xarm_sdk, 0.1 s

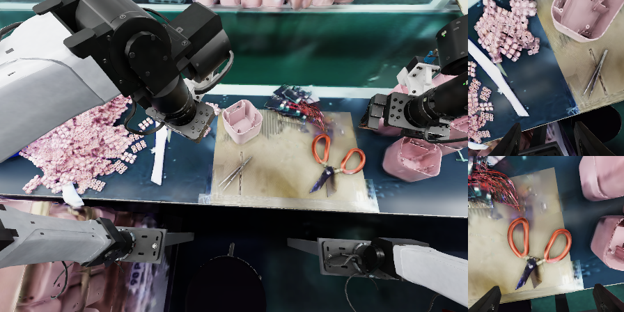R 281 -310 181, 23 -1 -97, -19 -98 -3, 90. L 254 117 207, 22 5 -98, -42 -90 -14, 53. Camera 48 3 565, 36 5 -93, 5 -100 -3
right.set_servo_cartesian([280.5, -310.4, 180.8, -178.1, -13.0, -11.5])
right.set_gripper_position(812)
left.set_servo_cartesian([253.8, 117.4, 206.5, -172.1, -10.0, -26.6])
left.set_gripper_position(480)

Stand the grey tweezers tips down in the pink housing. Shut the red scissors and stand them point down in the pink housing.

right.set_servo_cartesian([282.9, -300.7, 144.8, -178.7, -9.0, -16.4])
right.set_gripper_position(806)
left.set_servo_cartesian([250.2, 63.5, 187.6, -169.8, -6.3, -29.9])
left.set_gripper_position(379)
